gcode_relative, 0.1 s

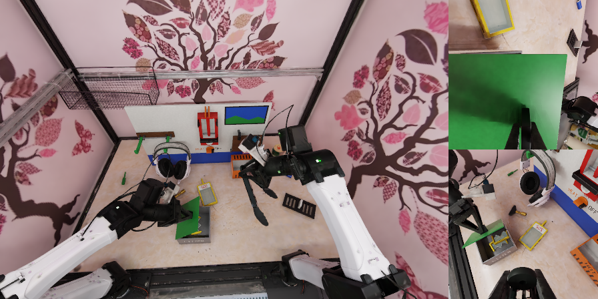R 255 -139 339, 33 73 -60, 87 -48 -11, 24. L 189 66 159, 17 -70 -70, -1 -71 71, 8. Camera -73 -51 817, 66 -4 -75, -5 -100 1

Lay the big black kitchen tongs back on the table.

T1 G91 G1 X8.7 Y1.1 Z-10.1 A-2.3 B0.7 C-3.3 S0.0
T2 G91 G1 X0.0 Y-4.6 Z-5.0 A4.9 B0.2 C-0.2 S0.0
